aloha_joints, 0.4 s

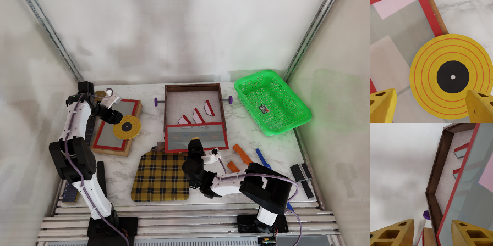R joints 62 101 38 46 64 90, 313 -49 146, 99 -8 -13, -15 -27 -95, 34. L joints 12 115 102 -57 22 42, 464 332 147, 37 -31 -87, -57 -82 6, 60. Camera -104 1 986, 52 0 -85, -2 -100 -1
[0.216, 2.010, 1.772, -1.001, 0.387, 0.725, 0.64, 1.089, 1.763, 0.658, 0.795, 1.122, 1.574, 0.36]

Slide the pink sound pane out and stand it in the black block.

[0.216, 2.010, 1.772, -1.001, 0.387, 0.725, 0.65, 1.127, 1.957, 0.523, 1.238, 1.303, 1.775, 0.43]
